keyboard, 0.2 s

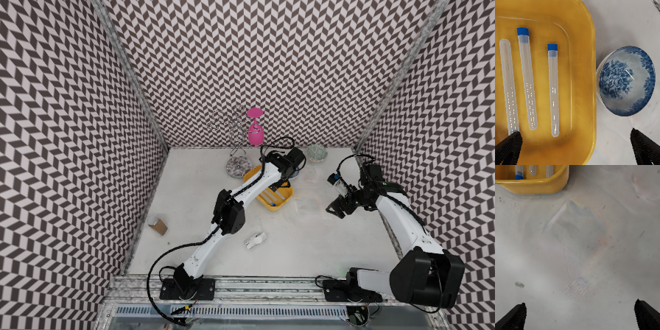R 346 735 396, -31 89 33, 75 2 66, 92. L 132 766 543, 3 88 47, 72 -34 60, 93. Camera 894, -1 78 63, 100 1 0

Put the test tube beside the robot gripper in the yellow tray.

-
